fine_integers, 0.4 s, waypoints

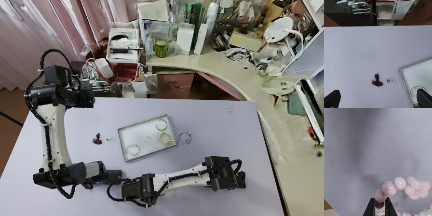R -61 49 78, 0 -2 -100, 97 -25 0, 13. L 276 361 313, 47 2 -88, 1 -100 -2, 94. Camera -107 14 967, 48 0 -88, 3 -100 1
-6095,4936,7835,24686,19188,-215,1294,27589,36137,31303,-30274,1,-7496,9396

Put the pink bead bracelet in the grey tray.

6642,8623,8673,27038,15944,-80,0,27585,36123,31325,-30277,10,-7507,9400
